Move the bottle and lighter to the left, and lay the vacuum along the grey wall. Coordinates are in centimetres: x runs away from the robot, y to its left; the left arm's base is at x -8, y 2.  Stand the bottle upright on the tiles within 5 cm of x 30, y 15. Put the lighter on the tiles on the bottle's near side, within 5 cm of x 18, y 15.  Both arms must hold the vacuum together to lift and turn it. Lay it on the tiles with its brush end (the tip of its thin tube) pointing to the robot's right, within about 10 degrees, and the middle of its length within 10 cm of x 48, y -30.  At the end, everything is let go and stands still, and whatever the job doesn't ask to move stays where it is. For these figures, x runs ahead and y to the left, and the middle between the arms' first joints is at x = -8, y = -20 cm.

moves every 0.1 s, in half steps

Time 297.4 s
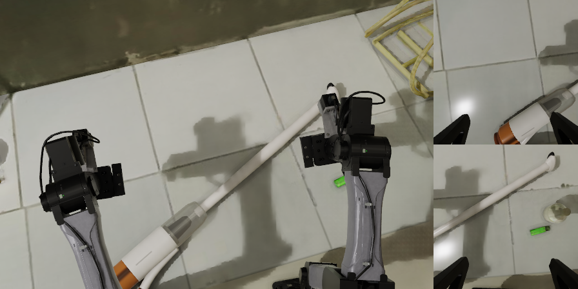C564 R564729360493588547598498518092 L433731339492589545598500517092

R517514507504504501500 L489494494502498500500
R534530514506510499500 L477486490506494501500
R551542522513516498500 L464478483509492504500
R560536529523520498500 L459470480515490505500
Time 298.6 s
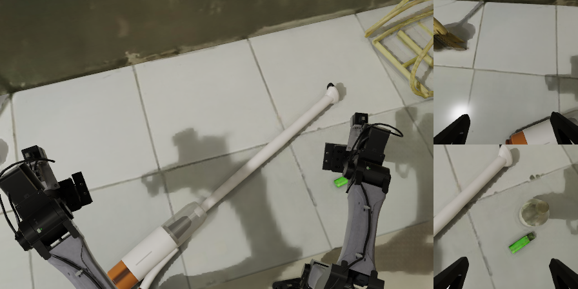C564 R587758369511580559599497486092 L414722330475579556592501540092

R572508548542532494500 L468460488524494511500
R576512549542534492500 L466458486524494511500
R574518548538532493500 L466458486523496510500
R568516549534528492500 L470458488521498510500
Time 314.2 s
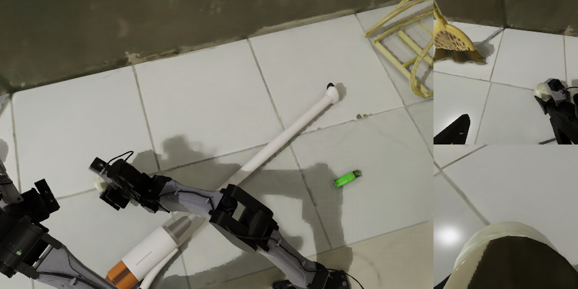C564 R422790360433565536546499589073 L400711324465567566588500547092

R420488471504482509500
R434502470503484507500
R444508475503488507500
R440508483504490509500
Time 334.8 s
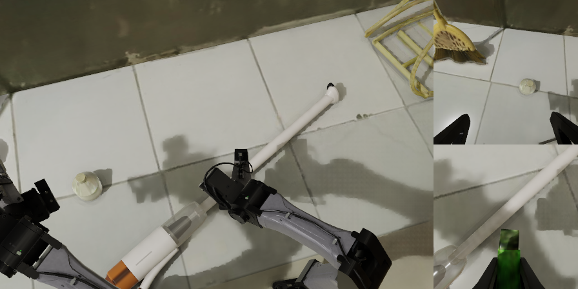C564 R516767347504585553600496500024 L400711324465567566588500547092

R410454491511462506500
R412456492511464508500
R402456490510462510500
R396456493510460514500
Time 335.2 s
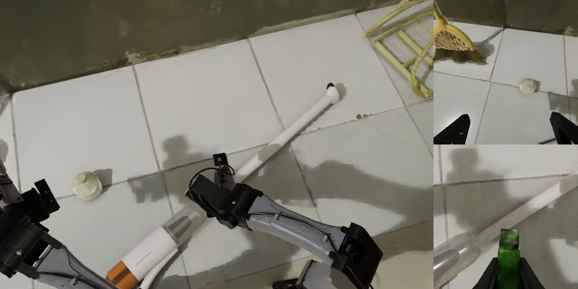C564 R505767344497585552598493518024 L400711324465567566588500547092

R397454495509462516500
R392456492509460516500
R388456489509460516500
R390456490511460516500
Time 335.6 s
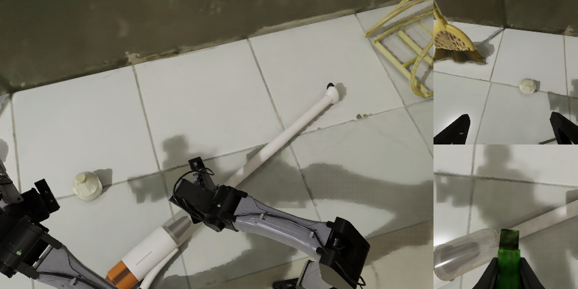C564 R493767342487586549593493536024 L400711324465567566588500547092

R386458489511460518500
R384458489509460518500
R384456489509460520500
R381458486509460520500
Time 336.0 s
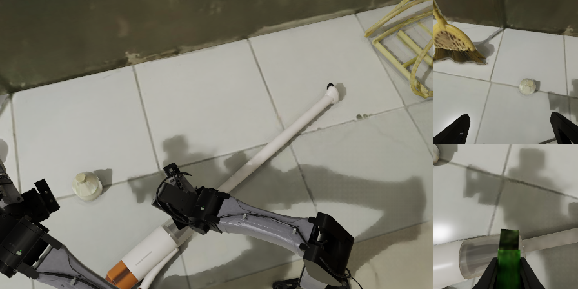C564 R482768340479587546586494550024 L400711324465567566588500547092

R381458484509458520500
R379458484509460520500
R375460481509458520500
R376462479507458520500
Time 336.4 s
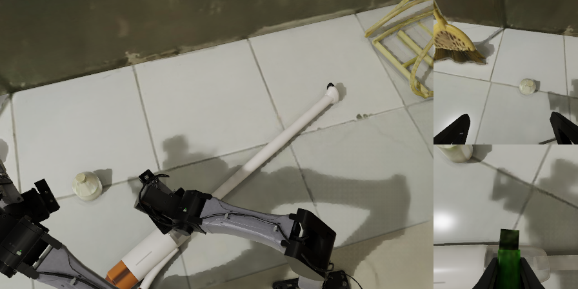C564 R467770337470587539574495567024 L400711324465567566588500547092

R374462479507458520500
R372462478507458520500
R372464476506460521500
R373464474506460521500
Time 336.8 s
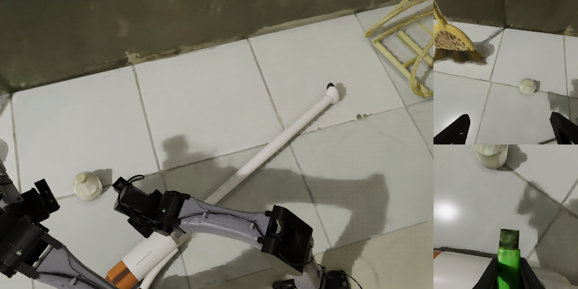C564 R452773334464587532561496579024 L400711324465567566588500547092

R398460477507468520500
R397460477507470520500
R393462476505468519500
R381466474505466519500
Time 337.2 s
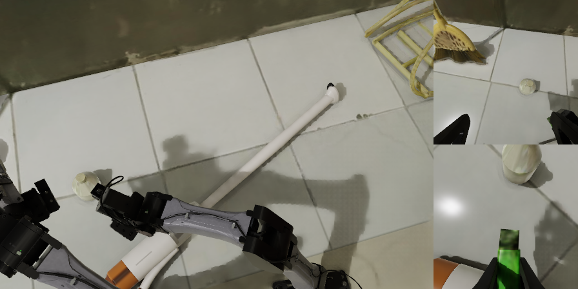C564 R439774332457586527550497587024 L400711324465567566588500547092

R405472474503472517500
R416486472504472513500
R418496473504472513500
R403502474504470513500
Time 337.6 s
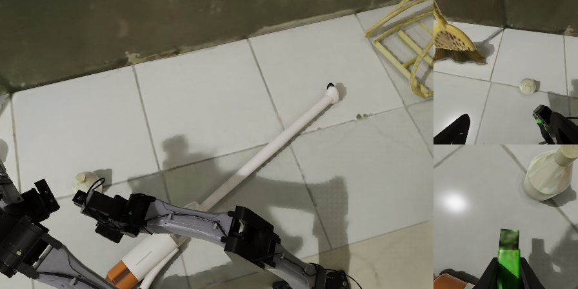C564 R429778330454586522540498592024 L400711324465567566588500547092

R421498475502476513500
R431508477502476513500
R442518481501478514500
R434528486503478517500
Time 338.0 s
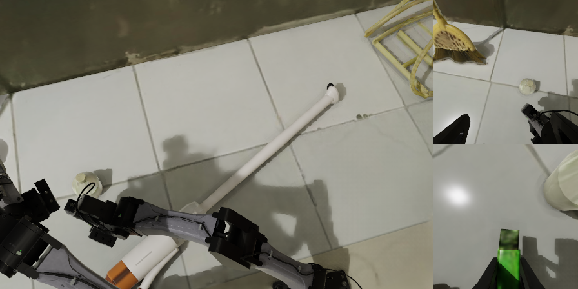C564 R423788328454588516531499595024 L400711324465567566588500547092

R435514490505482519500
R436518492505486519500
R438510497504490521500
R435506498506492523500
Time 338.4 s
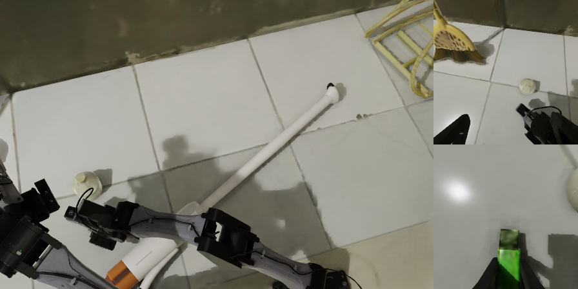C564 R421797328455588514527499596024 L400711324465567566588500547092

R440504497504492523500
R443498498504494521500
R452506495503494517500
R458510494503494515500
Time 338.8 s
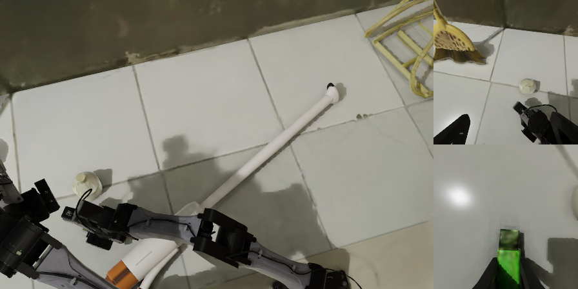C564 R416800329450585515527499596024 L400711324465567566588500547092

R465514493502494511500
R469518492501494508500
R471524491501496506500
R473530491501496506500
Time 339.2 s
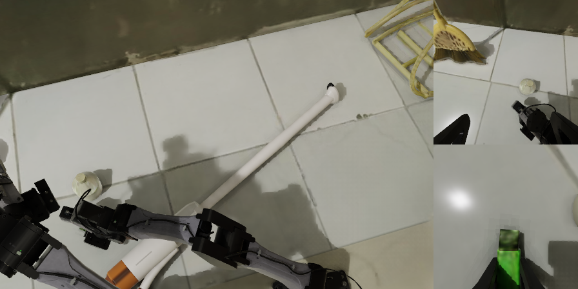C564 R414800329448584515526499597024 L400711324465567566588500547092

R477534490499496504500
R482536488
R486536489
R488536488
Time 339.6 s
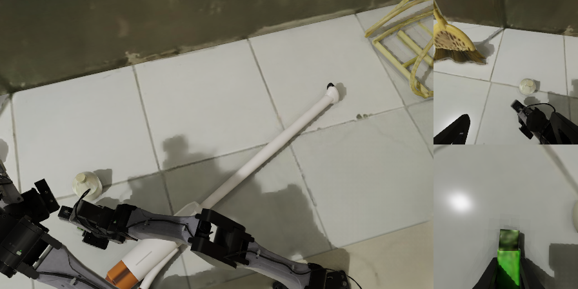C564 R412800330446582515526499597024 L400711324465567566588500547092

R490536488
R490536486
R492536486
R492536486
R492536486
R492536488
R492536486
R496534487
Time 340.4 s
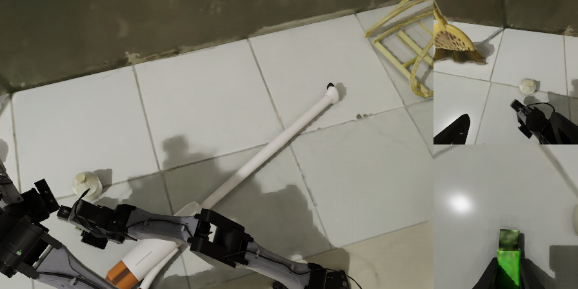C564 R411800330444582516526499597024 L400711324465567566588500547092

R499534486499496496500
R501536486499496496500
R501536486499496494500
R501534486499496494500
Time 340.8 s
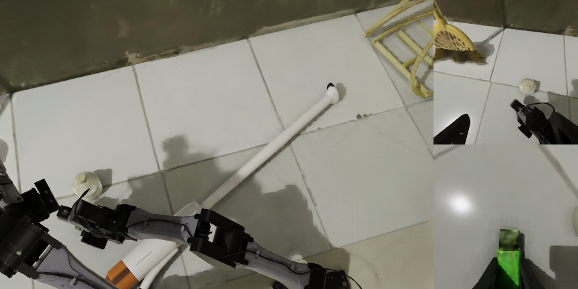C564 R411800330444581516526499597024 L400711324465567566588500547092

R501534486499496494500
R501518492498498498508
R500500500500500500500
R500502498500500500532
R500502498500500500532
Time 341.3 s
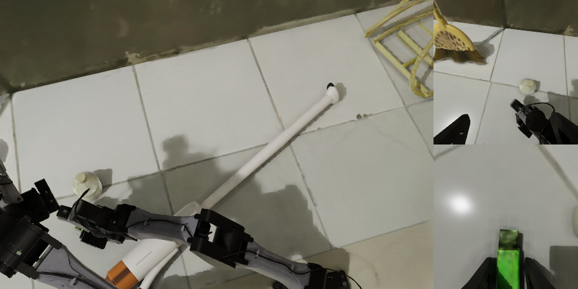C564 R411800330444581516526499597046 L400711324465567566588500547092

R501502496500500500518
R501502496
R501504496
R501502496
R505478495
R509454494
R524430490498504500500
R537404489496508499500
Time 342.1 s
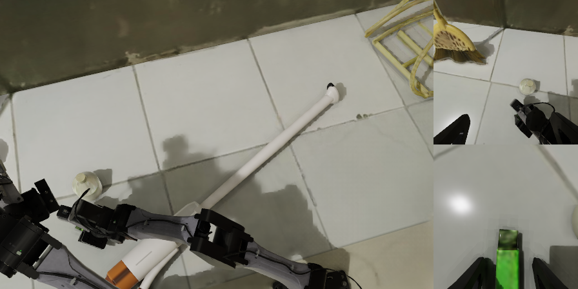C564 R411800330444581516526499596055 L400711324465567566588500547092

R547378486496512501500
R536380490497512506500
R538366503497520514500 L500502500
R546362513496530520500 L502502498
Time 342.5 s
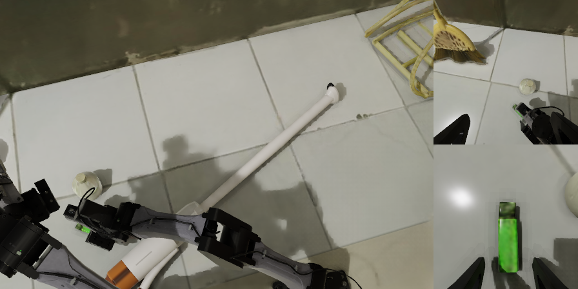C564 R419797328451586514530502596055 L400711324465567566588500547092

R558364519494536519500
R562370530496542522500 L504504499498502500500
R565378545496548522500 L506506499
R558394549498544522500 L506506499
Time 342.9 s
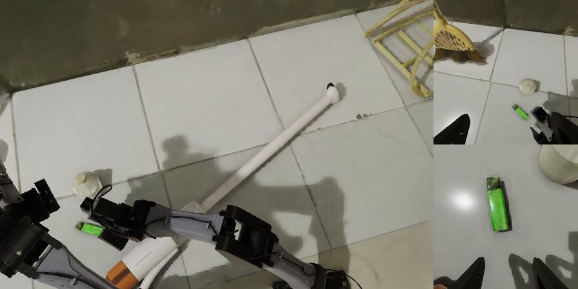C564 R432790328455588515545508589055 L400711324465567566588500547092

R557400555498548522516 L511508498
R561406554498552524516 L513512498498504500500
R545406545502544525508 L513512496
R546402547501548527500 L518510499498506502500
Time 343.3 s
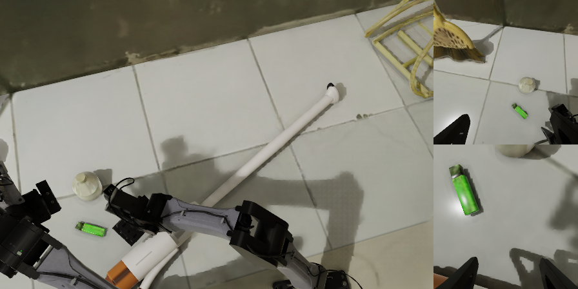C564 R444789332459589519562512578070 L401713324466568565588499547092

R549400552501552527500 L522510500497506504500
R538406546503542525500 L520508500497506504500
R543406551503546525500 L518510499497506506500
R554410551502550523500 L519512497495506507500
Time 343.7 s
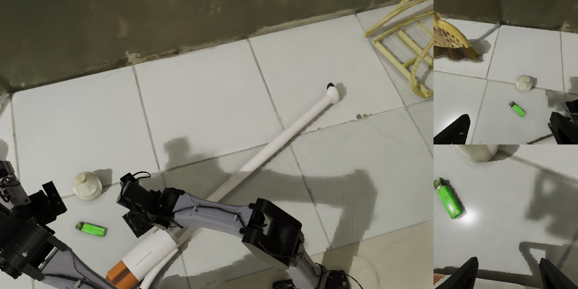C564 R452786336461589523575516564070 L404714324468569565589499545092

R570416552498558522500 L525518498493510507500
R577414555496562522500 L525516498492510509500
R582416554496564520500 L525518498492510511500
R584422550495562517500 L527522499492510511500
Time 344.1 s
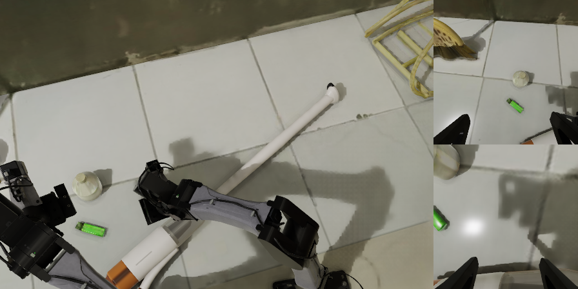C564 R463783342465590527589522541070 L408717324471570565592501540092

R587428547495562515500 L527522497492512511500
R589432545495562513500 L525520498492512513500
R592432543495562513500 L525520498492512513500
R592434541495562513500 L527522499492512513500
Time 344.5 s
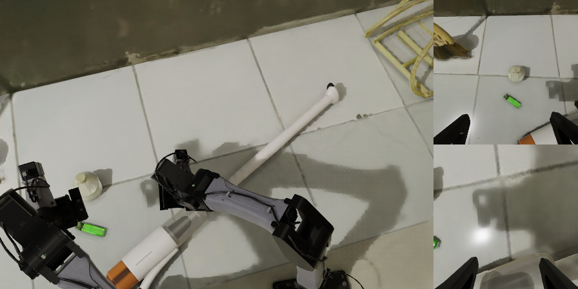C564 R476781348472592528596526513070 L414721324474572564594504534092

R596434542494562511500 L525524498492512513500
R596436540494562511500 L525522498492514513500
R599440539494560511500 L525522498491514515500
R599442535494558511500 L525522498489514514500
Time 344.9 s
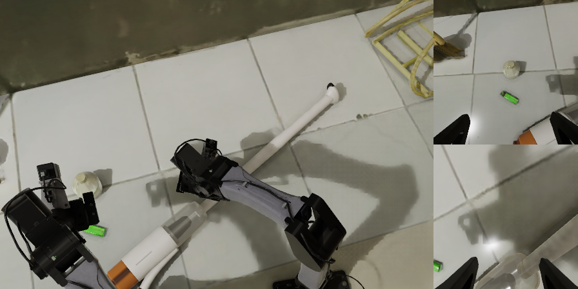C564 R489778355479594529595526483070 L420725324477574563596508526092

R572446519498542510500 L514516499492510513500
R570446517498540510500 L514516499492510513500
R574448518496540509500 L517522497492510511500
R564448516498536510500 L517520497492510511500
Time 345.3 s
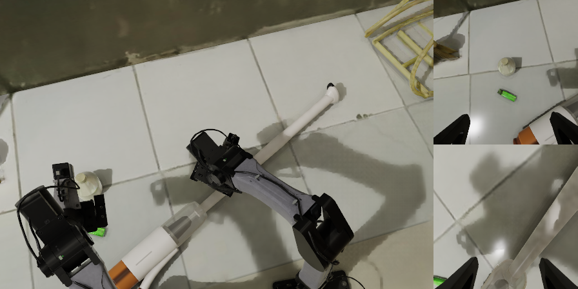C564 R500777359485595528589525463070 L424728325480576562598511519092

R576446520496538509500 L517518497492512511500
R576444518496538511500 L519520497492512513500
R568442517498536512500 L521522498490512512500
R573442522500536512500 L525526497490516512500
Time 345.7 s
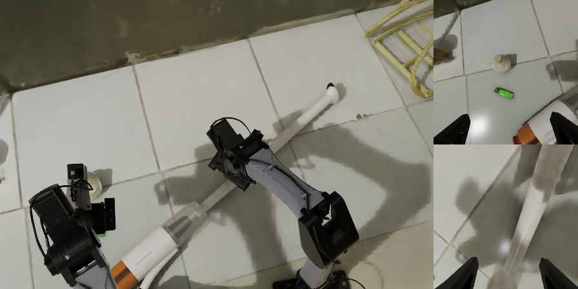C564 R512778363490597523581521445070 L428730325482578560598514511092

R573444524502534513500 L529528497487518514500
R576444526502534513500 L533536496485518514500
R565464522504530511500 L545544496483524517500
R548484515506522509500 L552550493478528518500
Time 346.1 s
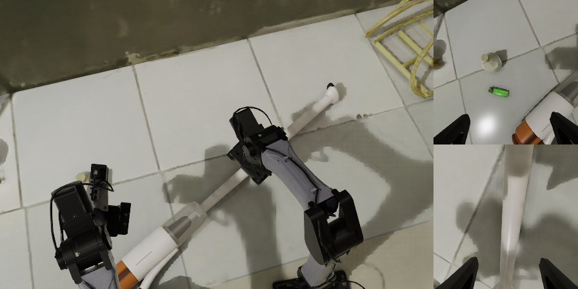C564 R524778367493598520570519431070 L437736325487581557598519495092

R525488507508512510500 L538540493483522517500
R509484504511508508500 L538542493483520517500
R500470512517506509500 L543550490478522518500
R495464515517504509500 L538544491481518517500
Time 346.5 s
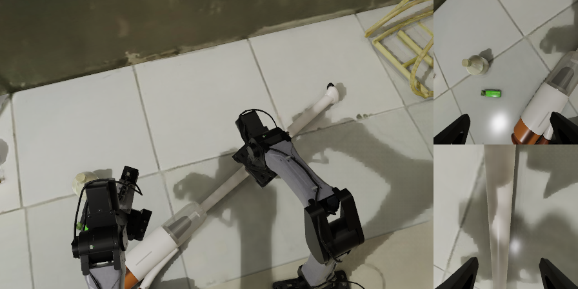C564 R526782366494598517569517429070 L447742326491585552594525475092

R496464511517504509500 L536544490481516517500
R498460512515504509500 L539550489479516516500
R498460510515504509500 L536550490479514514500
R498460510515504509500 L538556491477516516500
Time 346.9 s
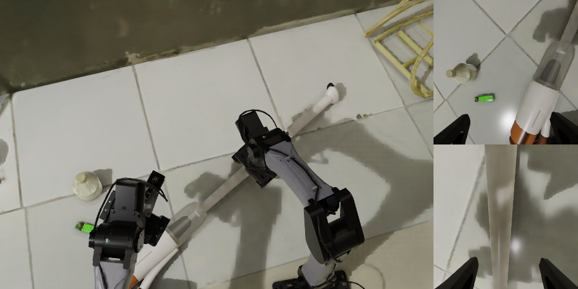C564 R526783366493598517568517429070 L456747325494588547587528460092

R498460510515504507500 L540558491476516518500
R500460510515504507500 L540556491476516518500
R500460510515504507500 L540558491478516518500
R500460510515504507500 L542560494480514519500
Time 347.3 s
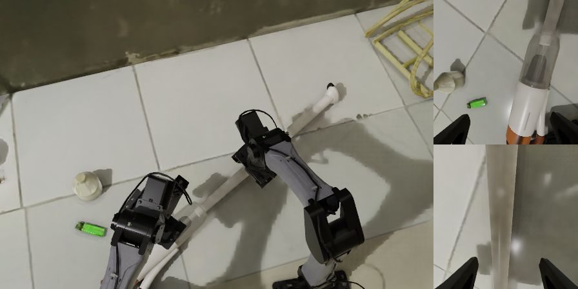C564 R526783366493598518568517429070 L464755325494592538580527446092

R501460508515504507500 L544558494483516517500
R501460508515504507500 L543562500485514516500
R501460508515504507500 L536560503487512514500
R498458510515504507500 L530556504491510515500
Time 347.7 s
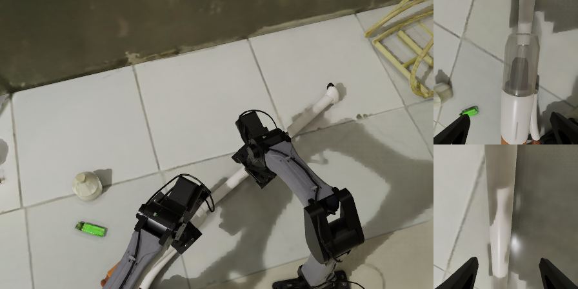C564 R526783366493598518568518429070 L474765324493595529570525433092

R498458510515504507500 L524548504494508513500
R499460508513504506500 L516540503496504511500
R499462508513504506500 L506536503496500509500
R499464508511504506500 L498534502499498508500
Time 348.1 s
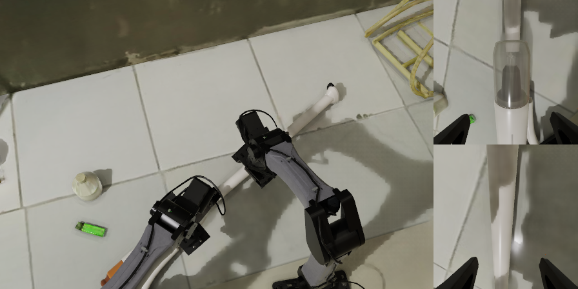C564 R526782367493598518568518429070 L478770325493596527566525429092

R499464508513504506500 L494532501499498508500
R499464508513504506500 L494530499499498508500
R499464508513504506500 L494528499499498508500
R499464508511504506500 L494530497499498508500
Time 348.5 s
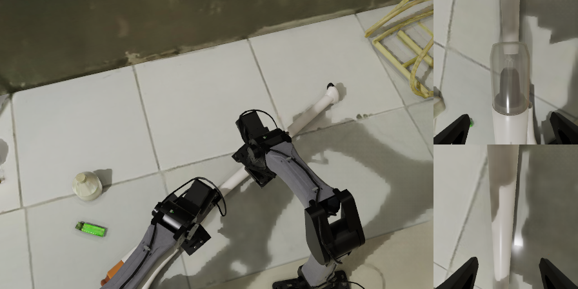C564 R526782367492598519568519429070 L479773325493596527566525429092

R499464506511502506500 L494530497498498510500
R501468506511502506500 L492524497499496508500
R501474506508502503500 L490518498499496508500
R501478506508502503500 L488514498499496508500
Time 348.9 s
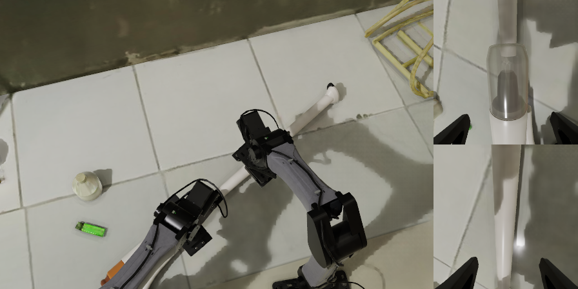C564 R526780367491597521567521429070 L480775325493596527565525428092

R501480506508502503500 L489512496498496510500
R501480506508502503500 L487514495498496510500
R501480506508502503500 L487514494496496509500
R501480506508502503500 L487512495498496510500
R501480506508502503500 L487514494496496509500
R501482504506502503500 L487512494496496509500
